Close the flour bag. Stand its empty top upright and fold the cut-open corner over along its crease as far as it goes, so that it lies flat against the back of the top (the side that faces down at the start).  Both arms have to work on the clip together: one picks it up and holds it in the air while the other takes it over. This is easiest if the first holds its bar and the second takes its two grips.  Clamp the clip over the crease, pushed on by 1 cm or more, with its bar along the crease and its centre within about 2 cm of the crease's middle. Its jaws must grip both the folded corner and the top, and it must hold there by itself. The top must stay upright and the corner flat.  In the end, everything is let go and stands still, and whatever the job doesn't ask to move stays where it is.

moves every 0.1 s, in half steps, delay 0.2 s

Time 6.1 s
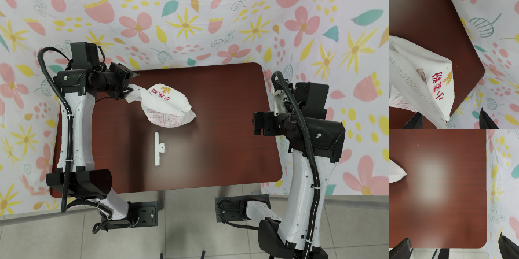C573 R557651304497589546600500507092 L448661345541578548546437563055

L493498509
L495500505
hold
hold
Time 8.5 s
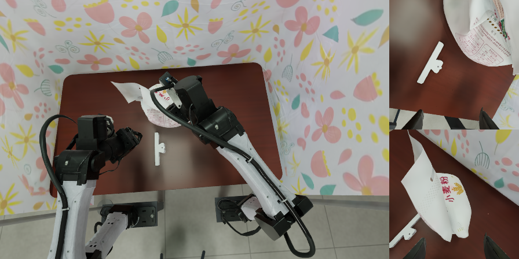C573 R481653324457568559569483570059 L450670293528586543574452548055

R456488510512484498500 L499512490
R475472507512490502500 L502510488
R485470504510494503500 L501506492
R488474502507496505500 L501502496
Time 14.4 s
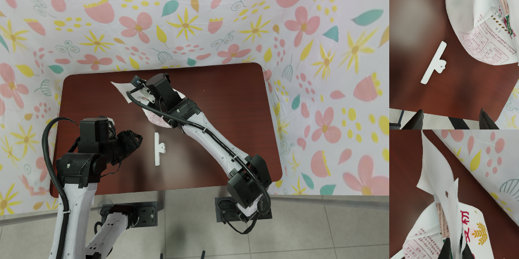C573 R461672338451566557558476578009 L449671292527586543576454546055

R505492497500500500537 L503512496499504506490
R507484493500500500537 L507524493500510512490
R514468484502500500518 L512552486502522527495
R520450477 L515572480502530541500
R531432464499502506500 L514600476503538553500
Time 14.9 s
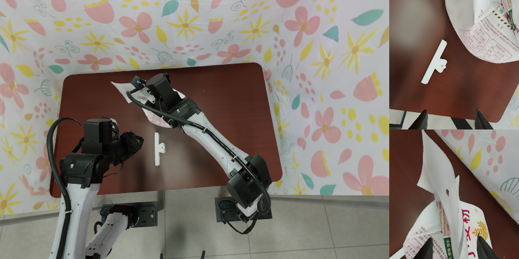C573 R462673337452567556558477578045 L451674291526587542579456543046

R541414455499504510500 L509614477506540559500
R550420445489506519500 L503624476505538561500
R557436437478510527500 L499624480506536559500
R571470425459516535500 L490596486505526549500
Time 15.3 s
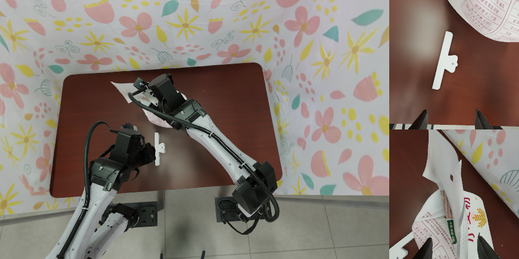C573 R467666330452570553558479579045 L458694286513591539596478519046

R578508410444518536500 L485574492502518541500
R577530402432520541500 L484538500502508527500
R573534397429520544500 L484518502502504516500
R572528395427520546500 L488506502501502510500
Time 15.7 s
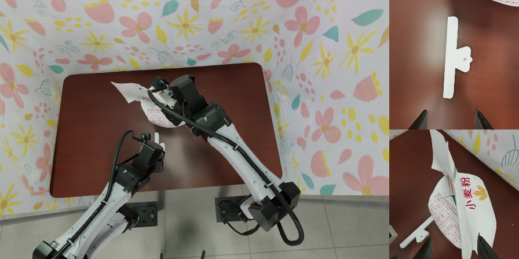C573 R479662321447572545566501575045 L459706284502592540600495507046

R568526393426518548500 L492506503501502508500
R566524392428518548500 L492506501499502508500
R562524392428516548500 L492506501499502506500
R553518400435514545500 L494506499
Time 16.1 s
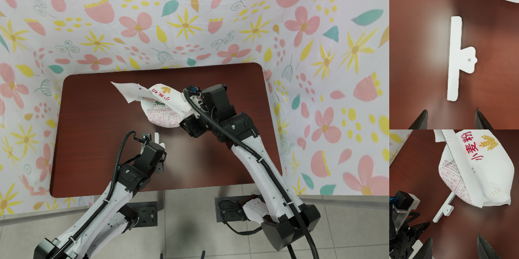C573 R494667308438573527572539558045 L458707284499591541600498506046

R543512413443512542500 L496504499
R526508433459506535500
R516504448472504528500
R503500464485500520500
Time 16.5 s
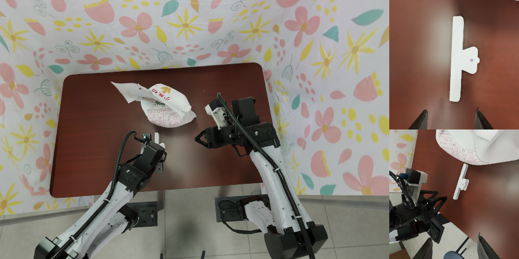C573 R505671294427568511567567532045 L457708284498591540600500505046

R498500473492498515500
R497502479495496509500
R499506482495498507500
R498506484495498505500
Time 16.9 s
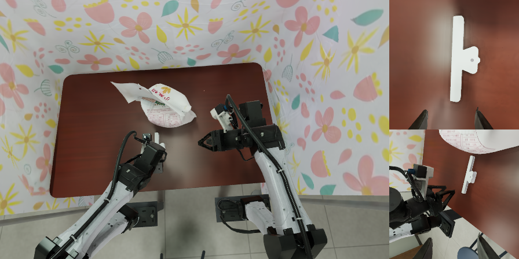C573 R507670291422562508562574525045 L457708284497591540600501505046

R500506484497498506500
R500504488
R499502492
R499500496
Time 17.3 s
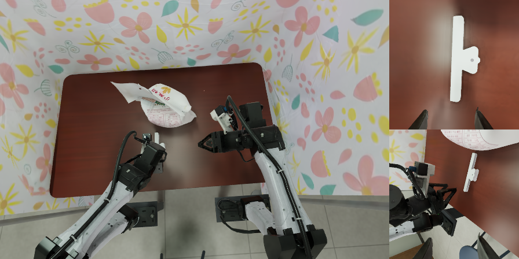C573 R507671289421561506560576524045 L457708284497591540600501505046

hold
hold
hold
L502514502
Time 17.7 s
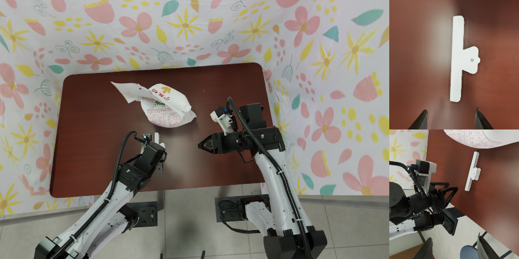C573 R506671289420560506559577524045 L457708284497591540600501505046

L503528505
L503554507
L503570507498502502500
L502566500
L499556496495504503500
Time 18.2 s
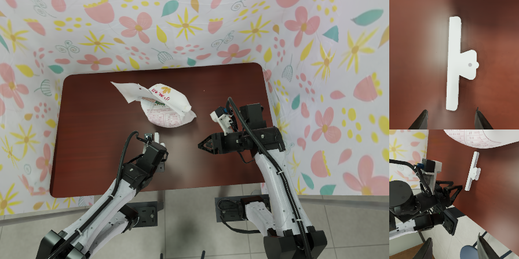C573 R506671289420560506559577524045 L459715286498591542600499505046

L498544498
L498540498
L497532495
L497526495
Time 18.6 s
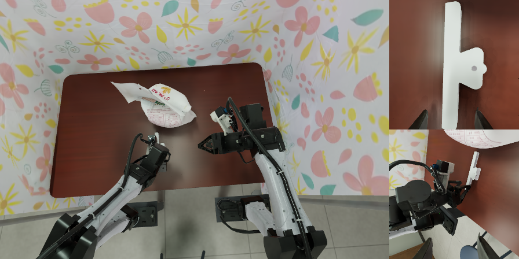C573 R506671289420560506559577524045 L459722287498591541600500504046

L498514498
L498508498
L498504498
L498504498
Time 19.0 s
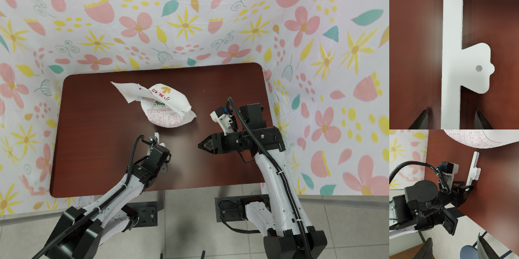C573 R506671289420560506559577524045 L459726286498591541600501503046

L498504498
hold
hold
hold
hold
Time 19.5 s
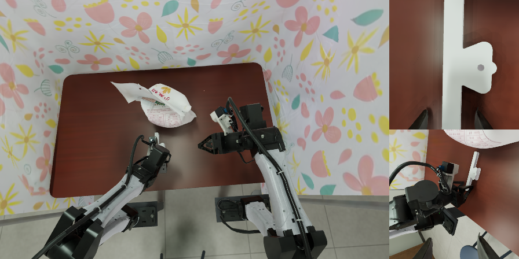C573 R506671289420560506559577524045 L458726286497591541600501503046

L502500500500500498460
L502500500500500500460
L500500500500500500477
L498502498498500500482
L498502498498500500482
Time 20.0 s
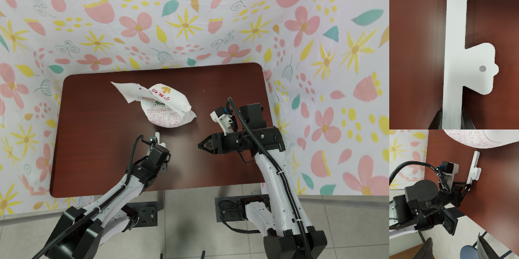C573 R506671289420560506559577524045 L459726286498591541600501503018

L498502498498500500482
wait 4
L499490492
L500478486
L508446475502498498490
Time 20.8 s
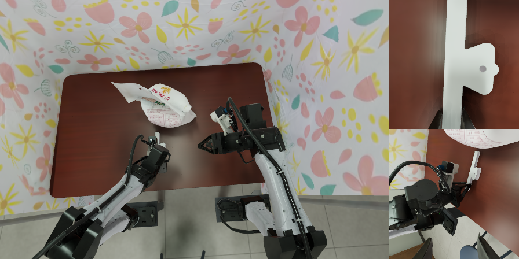C573 R506671289420560506559577524045 L458726286499591541600500503018

L520418475507496493490
L552390477518488476490
L579370487526478461490
L602364480528466445490
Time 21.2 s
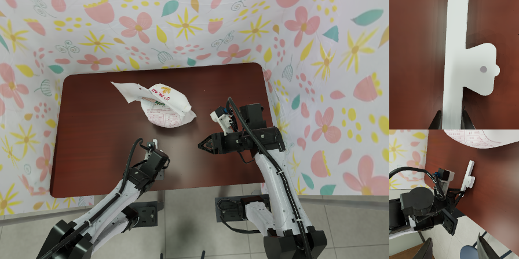C573 R506671289420560506559577524045 L457721277496594533600504501018

L613366476525456435490
L617368488522448428490
L615368502521444426490
R496490499 L605372527518444428490
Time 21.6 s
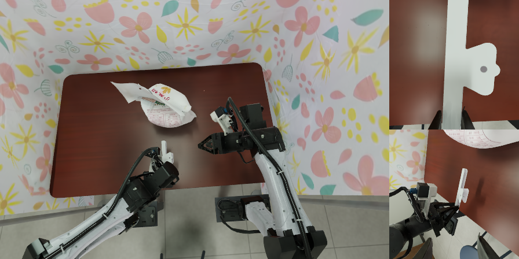C573 R506671289420560506559577524045 L475702270516589543597478510018

R494478499 L598376546516448430490
R480474499 L574398547514456443490
R465472503 L555418538510468457490
R451486507 L533440523508478473490
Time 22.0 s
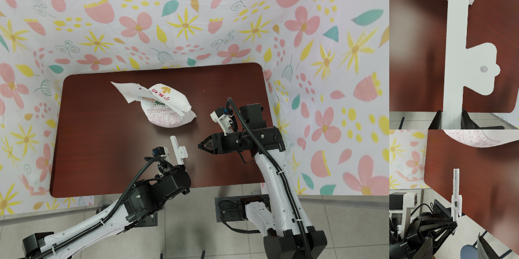C573 R506671289421560505560577523045 L489689274531579553583450526018

R444504508 L522452517507486481490
R455516502494504499500 L516458512508490485490
R469526493486506498500 L515460510508494487490
R484516496490506497500 L515460510510494487490
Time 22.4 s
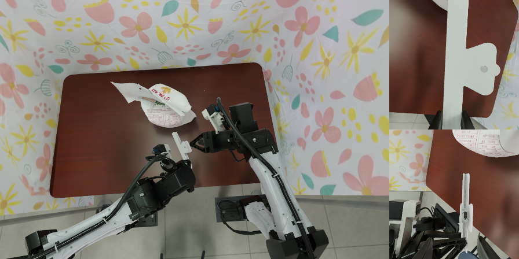C573 R499670290420559508558576529045 L493685276533576557575443533018

R490508497492504497500 L515460508510494487490
R494502497 L511466508508496489490
R494500497 L503480505505498493490
R494500497 L502488502
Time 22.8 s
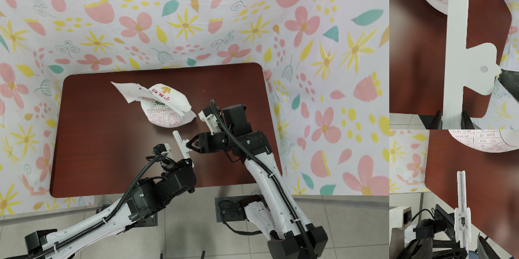C573 R497672290421560507560576524045 L494682277534573559573440533018

R494500497 L500492500
R494500497 L500494500
L500496498
hold
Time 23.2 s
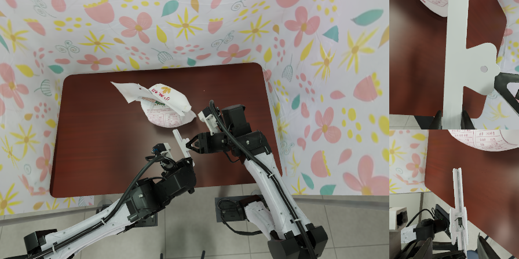C573 R496672290421561507560576523045 L495680278535571561571438533018

hold
hold
hold
R497500506
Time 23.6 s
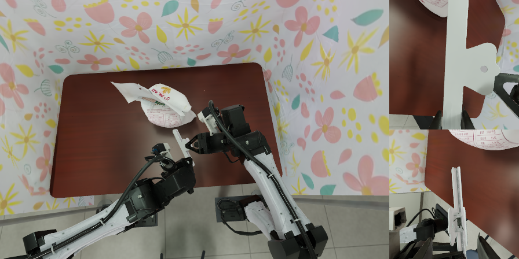C573 R496672289421561506560576523045 L495680278535571561571437532018

R497502510502500502500
R494504511
R494508511502500502500
R495510507
R498514502
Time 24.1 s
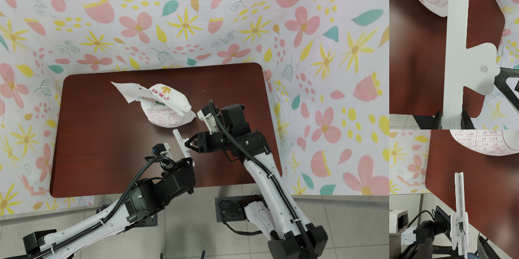C573 R495671291420560509560576526045 L495680278536571561571437532018

R498514498492498499500
R498514500494500499500
R498514500494500499500
R500512498
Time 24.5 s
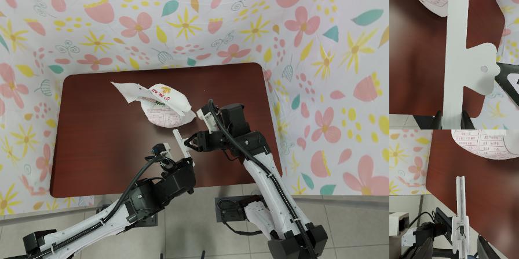C573 R495671292420559509559576527045 L495680278536571561571437532018

R500510498
R500506498
hold
hold
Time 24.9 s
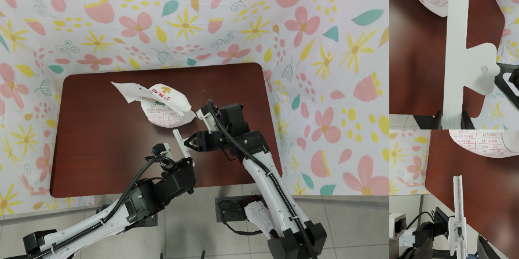C573 R495673292420560508560576525045 L495680278536571561571437532018

hold
R498504500496500497466
R496506501496500497466
R497504504496500497484
R499502504
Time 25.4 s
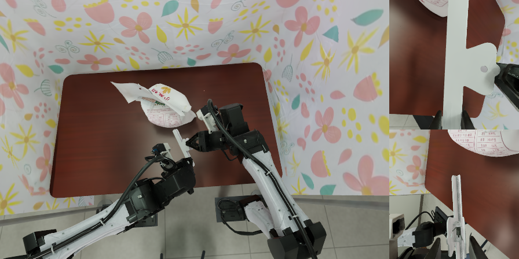C573 R495673292420560507560576525021 L495680277536571560571437532018

R499502506
R501502506
R501502506
R501500506
R501500504
